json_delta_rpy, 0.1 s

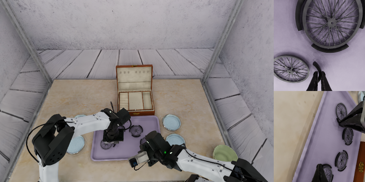R 180 -79 62, 32 56 -77, 76 33 56, 0. L 251 54 25, 1 0 -100, 2 -100 0, 7. Camera -120 -51 869, 66 -2 -75, -1 -100 1

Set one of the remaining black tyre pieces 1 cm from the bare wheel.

{"left": {"grip": 0.04}}
